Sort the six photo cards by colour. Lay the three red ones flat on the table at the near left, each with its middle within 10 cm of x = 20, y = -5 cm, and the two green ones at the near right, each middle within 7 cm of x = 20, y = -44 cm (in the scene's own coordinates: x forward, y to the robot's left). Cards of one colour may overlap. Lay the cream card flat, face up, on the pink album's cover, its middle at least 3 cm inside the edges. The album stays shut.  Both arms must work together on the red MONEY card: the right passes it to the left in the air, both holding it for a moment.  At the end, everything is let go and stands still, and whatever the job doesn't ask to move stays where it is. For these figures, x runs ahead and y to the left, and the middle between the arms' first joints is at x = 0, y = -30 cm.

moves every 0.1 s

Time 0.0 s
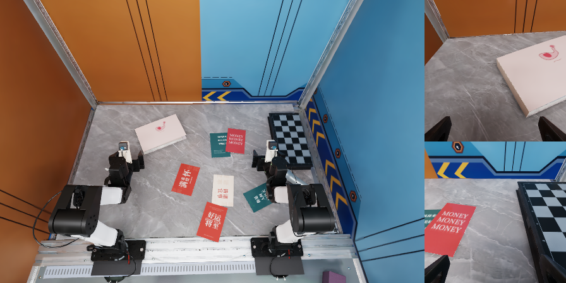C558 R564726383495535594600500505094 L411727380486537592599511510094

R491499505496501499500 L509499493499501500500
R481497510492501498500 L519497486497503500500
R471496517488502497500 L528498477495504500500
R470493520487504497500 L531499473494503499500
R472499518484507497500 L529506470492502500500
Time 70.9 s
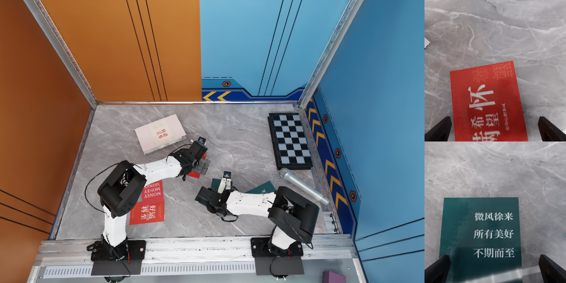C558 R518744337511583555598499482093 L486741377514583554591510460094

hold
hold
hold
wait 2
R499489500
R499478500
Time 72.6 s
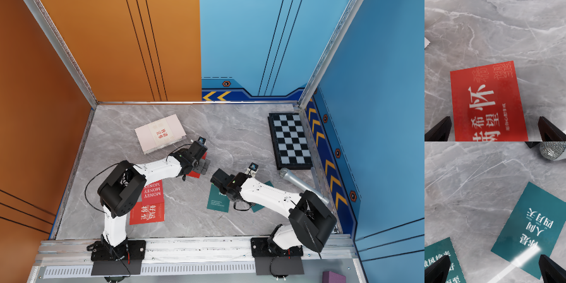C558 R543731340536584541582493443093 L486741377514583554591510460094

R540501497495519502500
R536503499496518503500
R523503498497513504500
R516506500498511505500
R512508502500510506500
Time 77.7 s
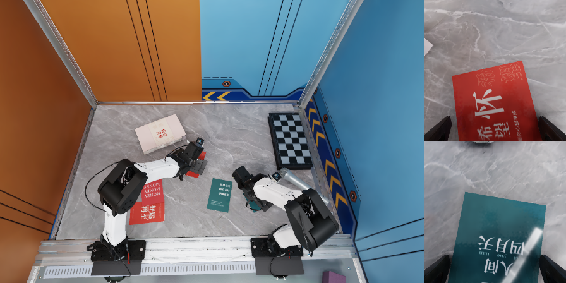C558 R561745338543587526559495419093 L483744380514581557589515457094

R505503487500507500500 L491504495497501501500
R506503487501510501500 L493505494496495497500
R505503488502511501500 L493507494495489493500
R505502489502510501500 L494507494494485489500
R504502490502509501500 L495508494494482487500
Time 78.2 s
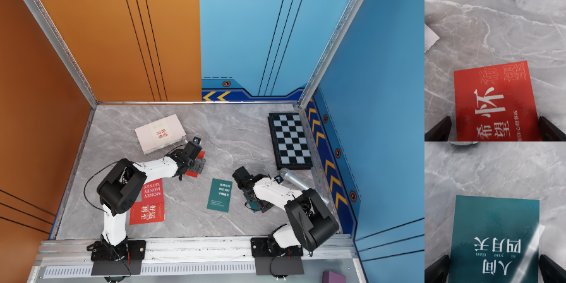C558 R562745337543587525549500413093 L481745380513582556593509465094

R505502490500506500500 L496506494495486490500
R505502491499503500500 L499505494497491493500
R505502491 L500504495498496495500
R504502491 L500503495498498497500
R503502491 L500503496498499498500
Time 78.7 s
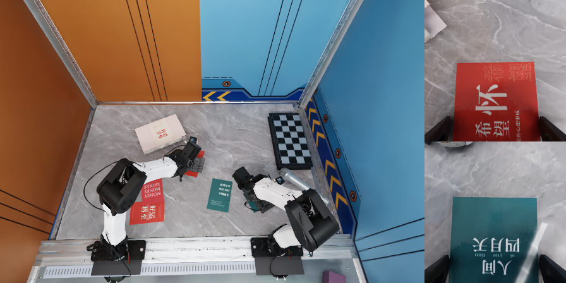C558 R562745336543587525546502411093 L480746380513582556597503474094

R503502492 L500503496
R503502493 L500502496
R502502495 L500502496
R502501495 L500502496
R502501496 L500502497
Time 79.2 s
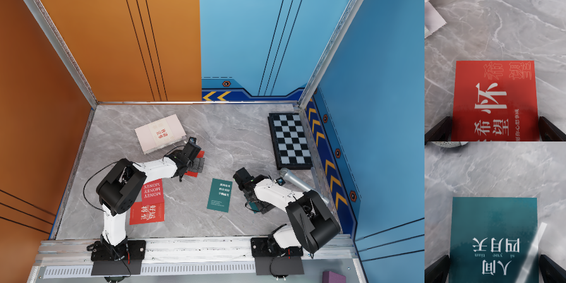C558 R563745336543587524546502411093 L480746379514582555597501475094

R502501496 L500501498
R501501497 L500501498
R501501497 L499501499
R501501497
hold
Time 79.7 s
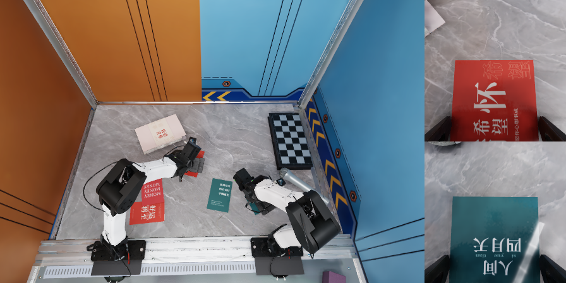C558 R563746334544587523546500411093 L480746379514582555597500475094

hold
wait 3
R499500501500500500495 L500501499500499500500
R500500501500500500495 L500501500500498499500
R500495501500500500490 L500502500
R499491501500500500490 L500502500
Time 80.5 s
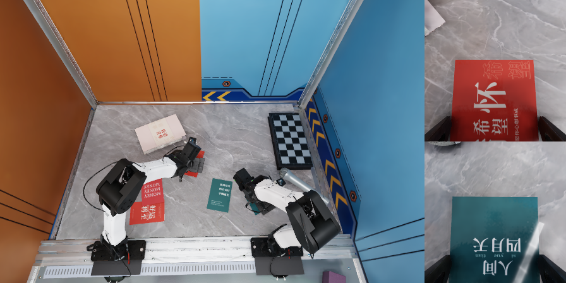C558 R563746334544587522546499411090 L480746379514582555597500475094

R499485501501500500495 L499502499
R498479503502500500495 L499502499
R497480508504500501495 L499502499500499500495
R495484510505500502505 L499502499500499500495
R496490510505500502500 L499494499500499500490
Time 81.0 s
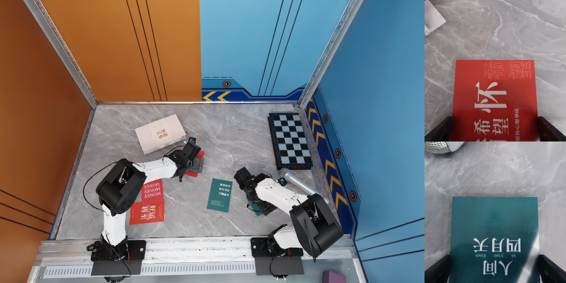C558 R564742332546587519546495411090 L480746379514582555597500475090

R496491510505500502500 L500486500500499500490
R493484512506496502500 L500477500500500499490
R490476513506491502500 L501468502501500499495
R480472513506484502500 L504470505502500498495
R471473510504479501500 L507472509504500497495
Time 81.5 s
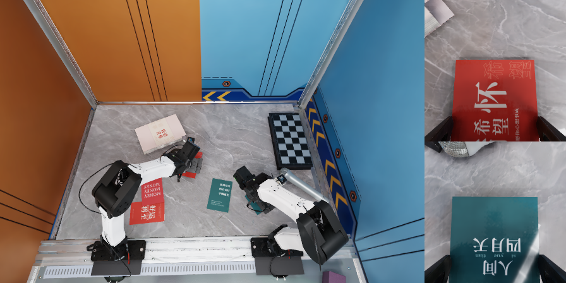C558 R561737333542587525554499416090 L478743377511585552597502476090

R463480512505477501500 L509477510504500497505
R458486516506479503500 L508481510504500497500
R463491517507483504500 L509480511505500496500
R459494520509484506500 L507476511506503495500
R454496522510483507500 L504471509506505495500
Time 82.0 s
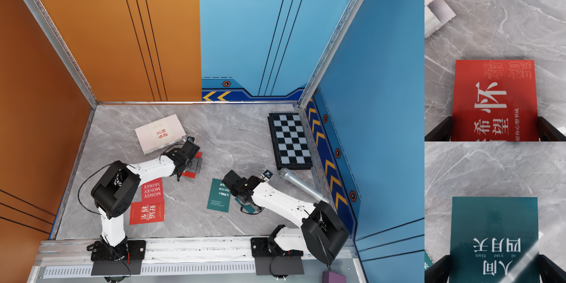C558 R548733334532587537574501433090 L478741376511585551597502476090

R454497522510484507500 L502470508506506495500
R451498525511484509500 L494473505507509495500
R448499526512484511500 L487479500507512496500
R450499525512485511500 L485484498506513497500
R459504519510485508500 L482484496506515498500
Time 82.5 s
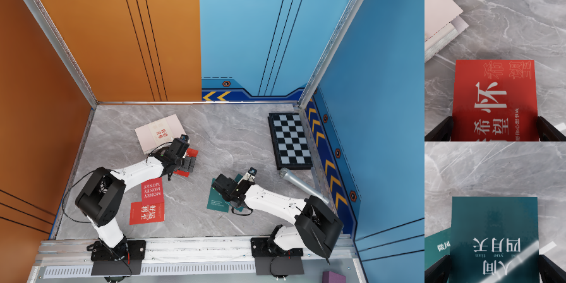C558 R534735339518586548586510450090 L472734375519583552595499468090

R470509513507486505500 L480484493506518498500
R483513506504488501500 L474488487505520499500
R491515501501490498500 L471490485504521499500
R494512501501493498500 L473493484503522499500
R496510501501496499500 L474496481502522500500
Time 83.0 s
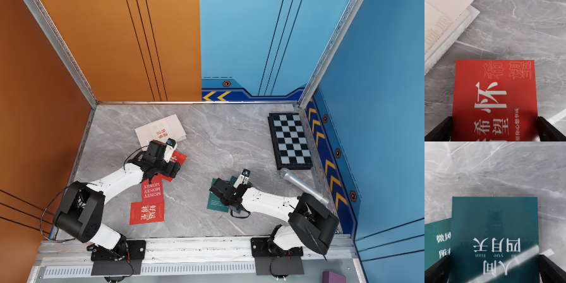C558 R531740338515586549592507461090 L457732368527583549588499452090

R495506503 L485497485502519500500
R495505504 L484499483501520500500
R494504504502499502500 L480499482501521500500
R502506499499499498500 L472499479501521499500
R509507494497499494500 L470498478502522499500
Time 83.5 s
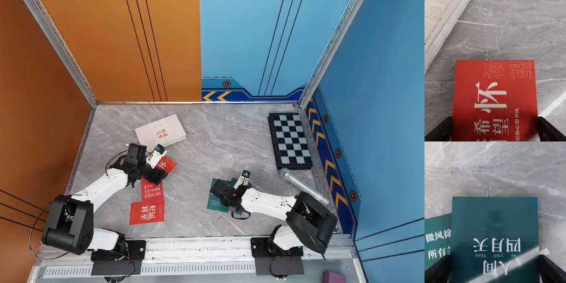C558 R532742337516587547592503461090 L445733361534584543579499438090

R508506494497499495500 L473498477502524498500
R505504497499499496500 L475500476502526498500
R501502500500499499514 L475501475502526498500
R499502502 L476502473502527498500
R498501502 L476503473502527498500
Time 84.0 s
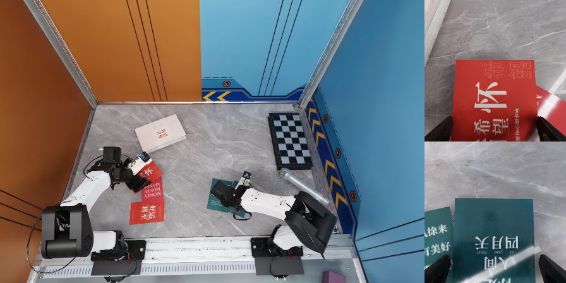C558 R535743335520587544592498462093 L429733353541584534565499424090

R497501503 L477504473502527497500
R497501503 L478507475502527497500
R496500503 L479508478502526496500
R497500503 L489503486503521496500
R498500502 L493503490504519496500
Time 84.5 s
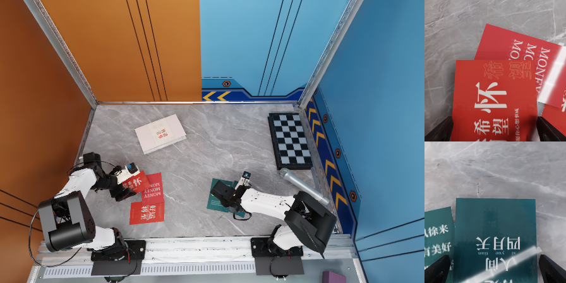C558 R534744335519587545593499462093 L418738344547585523547498412090

R499500502 L495505492504517496500
L497503495503513496500
L497504499504510496500
L498504503506509497500
L497505506506506497500
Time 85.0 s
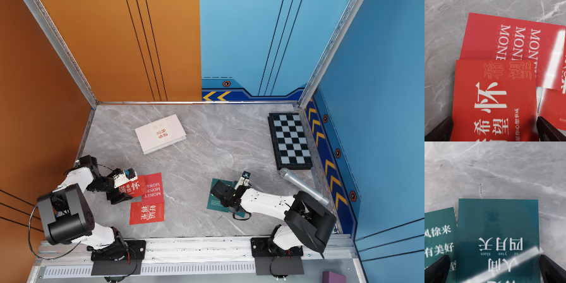C558 R534744336519587545593500462093 L415741342550585518535500406090

L497506509506504498500
L500503509506503498500
L501503508505503497500
L502503505504502497500
L504503501501502496500
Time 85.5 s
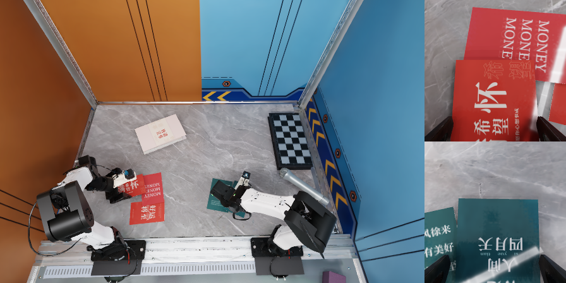C558 R534744336519587545593500462093 L413742344549585521533504406090

L506502497499501495500
L508502493497501494500
L509502492496501494500
L509503492496501494500
L508502493497501494500
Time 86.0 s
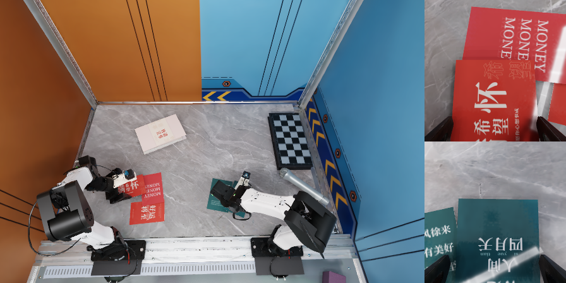C558 R534744336519587545593500462093 L413743343549585520533503406090

L508502494497501494514
L508501494498501494505
L508501494498501494500
L506501495498501495500
L504500497499501497500
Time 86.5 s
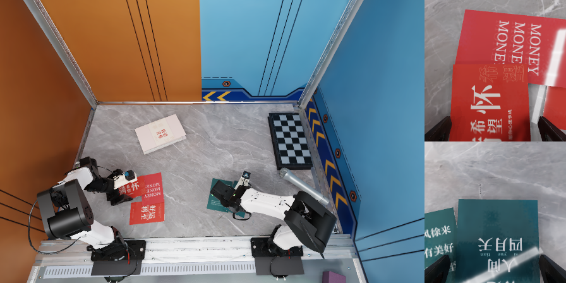C558 R534744336519587546593500462093 L415743342553583518532500405094

L502500499
hold
hold
hold
hold
R500490499 L500488501
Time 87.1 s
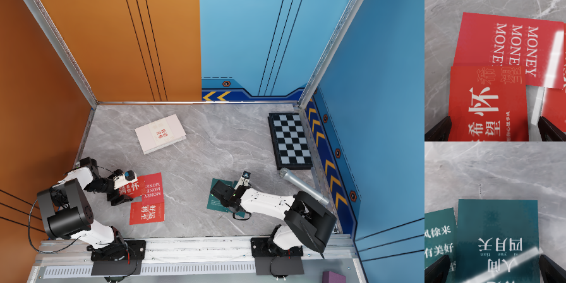C558 R534744336519587545593499462093 L416743341554582517532499405094

R500480499 L500476501
R504470501 L495465503
R505461504 L490457506
R516465505 L484466505
R526472504 L481478501
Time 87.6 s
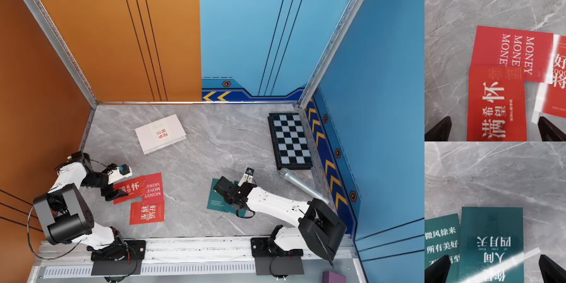C558 R538734336519587546592500462093 L412732344553582519533501406094

R532481505500500500500 L487489498
R530488505500498501500 L494495498
R520495502499497501500 L499498498
R515498501499496501500 L499497501
R510498501499496502500 L498498502
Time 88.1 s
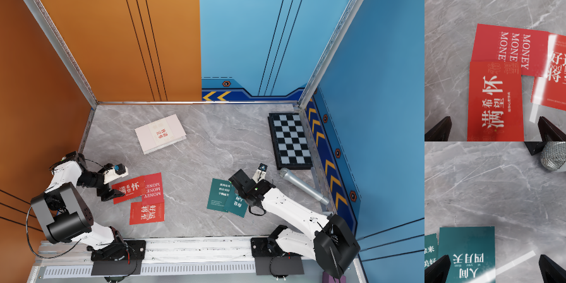C558 R550731338523586546592498460093 L410731342555582518533499405094

R510498501499497503500 L498498503
R508497502500497504500 L498498502
R502497502500497505500 L498499501
R500498502500497505500 L498500500
R499497502500497505500
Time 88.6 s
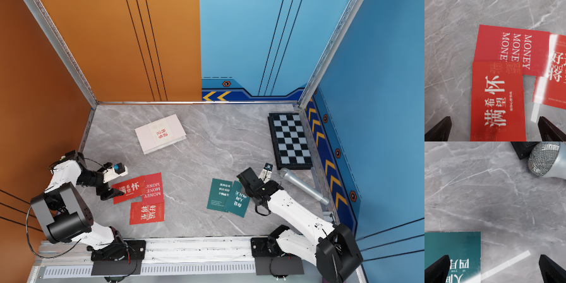C558 R555731338523586545592495461093 L410730343554582518532500405094

R500497502501498505500
R501497502501498505500
R500497502501498505500
R498498502501498505500
R495498503501498505500
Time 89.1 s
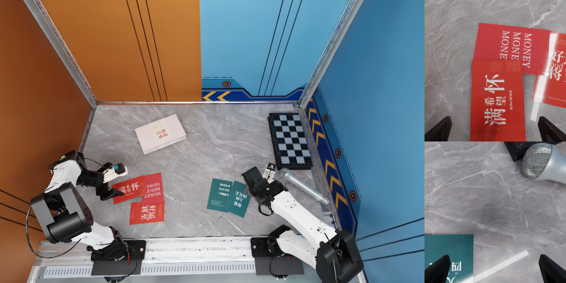C558 R558730338524586544592495461093 L409730343554583518532499405094

R493498503501498505500
R492497503502498505500
R492497503502499505500
R492497503502499505500
R493497503502499505500
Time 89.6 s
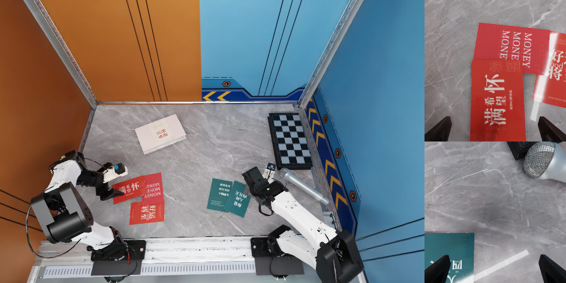C558 R557730338522587544593496462093 L409730343554583518532499405094

R495497503502500504500
R496498503
R499499502
hold
hold
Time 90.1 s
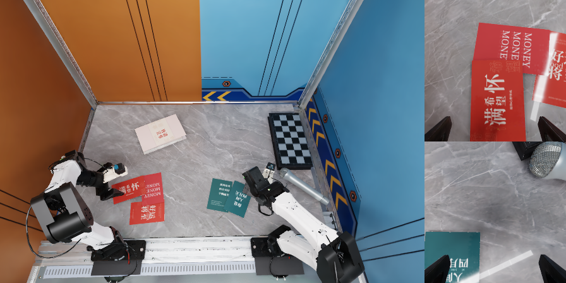C558 R556730339519587546593499463093 L409730343554583518532499405094

hold
hold
hold
hold
hold
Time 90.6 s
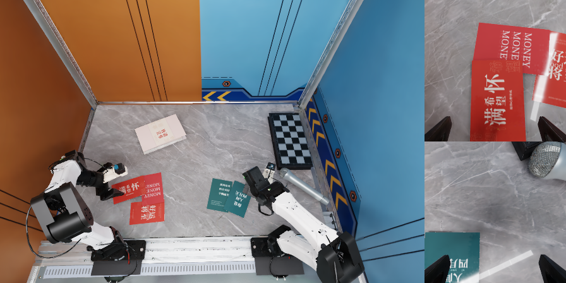C558 R556730339519587546593499463093 L409730343554583518532499405094

hold
hold
hold
hold
hold
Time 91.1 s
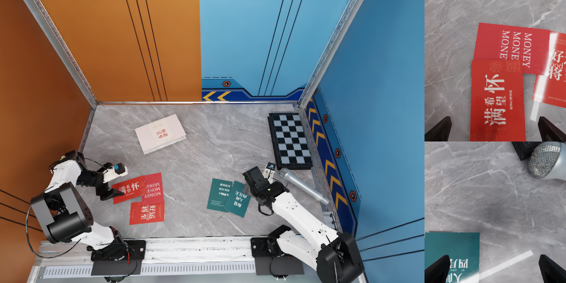C558 R556730339519587546593499462093 L409730343554583518532499405094

done
